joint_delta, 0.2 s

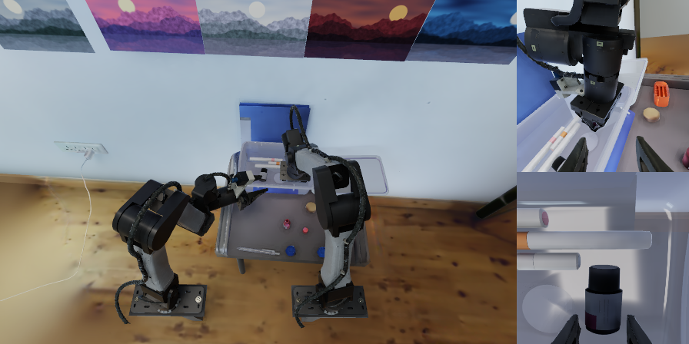R joints 13 115 73 -34 5 16, 408 -149 23, 27 -2 -96, -6 -100 1, 39. L joints -24 106 27 72 42 13, 317 -35 136, 40 -91 -8, -91 -39 -14, 43. Camera -116 -32 913, 52 1 -85, 1 -100 0

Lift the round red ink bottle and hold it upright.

R500500500500500500501 L499496500498498499501
